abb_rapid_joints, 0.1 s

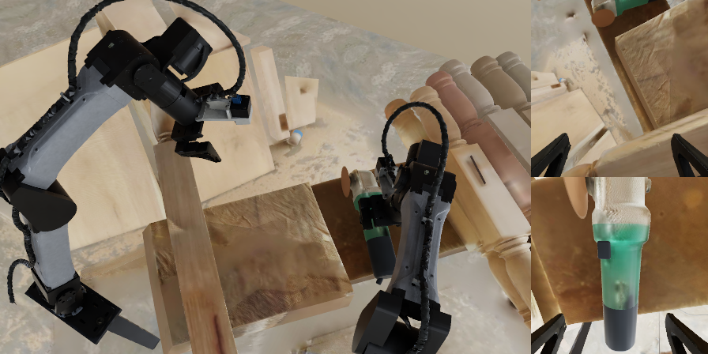R joints 10 134 129 -75 -5 -26, 485 -210 116, 15 12 -98, 60 -80 -1, 92. L joints -17 112 133 -87 18 49, 387 136 301, 26 -41 -87, -92 -37 -11, 93. Camera 55 -158 912, 42 25 -87, 50 -86 0
T_ROB_R: MoveAbsJ [9.7,134.4,129.1,-75.1,-5.3,-26.3], vmax, fine, tool0;
T_ROB_R: g_MoveTo 92.5;
T_ROB_L: MoveAbsJ [-16.9,112.0,132.7,-87.3,18.5,49.0], vmax, fine, tool0;
T_ROB_L: g_MoveTo 92.7;

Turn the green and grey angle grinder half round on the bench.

T_ROB_R: g_MoveTo 93.1;
T_ROB_L: MoveAbsJ [-17.2,112.0,132.5,-86.7,20.2,49.7], vmax, fine, tool0;
T_ROB_L: g_MoveTo 92.8;
